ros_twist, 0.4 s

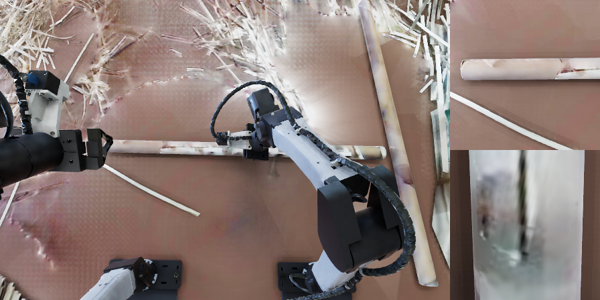R 351 -51 22, 3 31 -95, 100 -3 3, 40. L 278 269 312, 49 -1 -87, -3 -100 0, 93. Camera 137 -8 713, 29 3 -96, 1 -100 -3

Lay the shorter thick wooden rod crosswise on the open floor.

right_twist: {linear: {x: -0.002, y: 0.001, z: -0.001}, angular: {x: 0.01, y: 0.00, z: 0.00}}
right_gripper: {position: 0.028}
left_twist: {linear: {x: 0.000, y: 0.000, z: 0.000}, angular: {x: 0.00, y: 0.00, z: 0.00}}
left_gripper: {position: 0.093}
